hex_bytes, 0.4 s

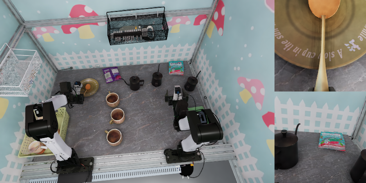R 228 792 521, 3 10 99, 99 -15 -1, 94. L -410 895 533, 10 85 52, 99 -4 -13, 16. Camera 933, -2 84 55, 100 2 0

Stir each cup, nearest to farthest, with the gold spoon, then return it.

7EB75C8997E06BD85A0457A480887C7F68017FEFFF
